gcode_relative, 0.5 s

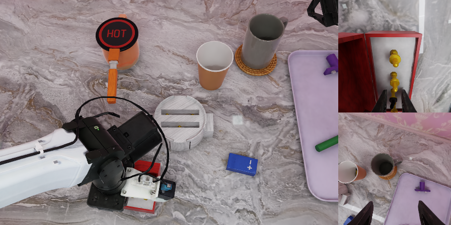R 438 -270 260, 52 18 -84, 33 -94 1, 64. L 157 122 41, -2 2 -100, -99 15 2, 21. Camera -5 1 723, 45 2 -89, 1 -100 -2

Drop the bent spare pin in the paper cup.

T1 G91 G1 X0.0 Y0.0 Z0.0 A0.0 B0.0 C0.0 S64.1
T2 G91 G1 X1.4 Y2.8 Z1.7 A0.3 B0.1 C0.0 S21.2
